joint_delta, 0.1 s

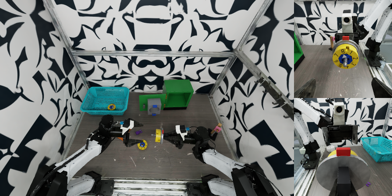R joints 17 74 22 53 -70 3, 218 -73 228, 6 100 0, 100 -6 -4, 14. L joints -21 71 35 21 68 15, 225 59 251, 2 -100 -9, -100 -2 -1, 89. Camera -60 27 873, 65 0 -76, 2 -100 1

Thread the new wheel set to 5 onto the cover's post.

R366363435466495522486 L470513623110368727501
